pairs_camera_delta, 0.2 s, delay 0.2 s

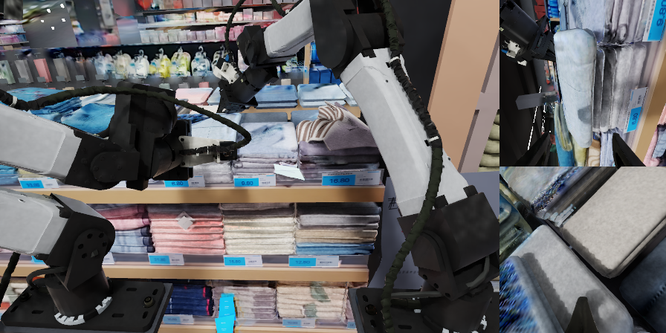R -78 -141 787, -62 44 65, 70 -5 71, 0. L -126 -40 583, 11 -17 98, 1 99 17, 60. Camera 347, -5 -89 -45

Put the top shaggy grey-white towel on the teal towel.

R: position x=+2 y=+12 z=+1 rotation rx=-1.5 ry=+0.6 rz=-0.8 | L: position x=+4 y=-9 z=+18 rotation rx=+3.1 ry=+0.0 rz=-0.1 grip=+1
